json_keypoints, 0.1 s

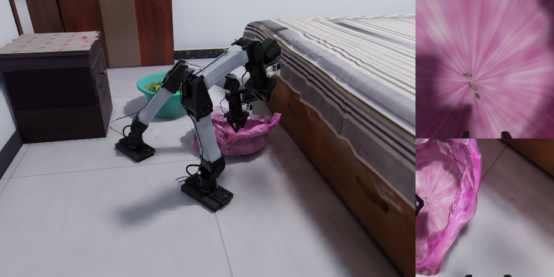R 272 -272 324, 48 1 -88, 0 -100 -1, 23. L 351 -97 87, 12 -11 -99, 6 -99 11, 24. Camera -697 -878 797, 63 59 -50, 68 -73 0
{"right": {"points": [214.1, -273.2, 429.5, 271.5, -250.2, 324.4, 271.6, -293.5, 323.9]}, "left": {"points": [336.5, -84.0, 205.4, 352.2, -118.4, 89.5, 349.7, -75.1, 84.5]}}

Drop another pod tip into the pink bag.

{"right": {"points": [213.8, -273.1, 429.6, 271.3, -249.8, 324.6, 271.4, -293.4, 324.0]}, "left": {"points": [337.7, -83.3, 208.5, 353.5, -118.0, 92.6, 351.1, -74.7, 87.6]}}
